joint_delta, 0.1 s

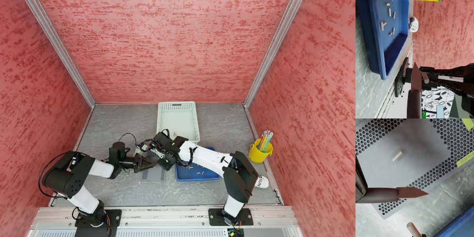R joints 54 98 76 -51 0 0, 225 -2 107, 18 23 -96, 80 -60 1, 5. L joints -18 95 22 46 73 -65, 217 66 101, -5 -99 -14, 2 -14 99, 10. Camera -133 -58 888, 64 -1 -77, -1 -100 0

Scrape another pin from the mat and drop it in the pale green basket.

R500494500508495491495 L499498503499500499490
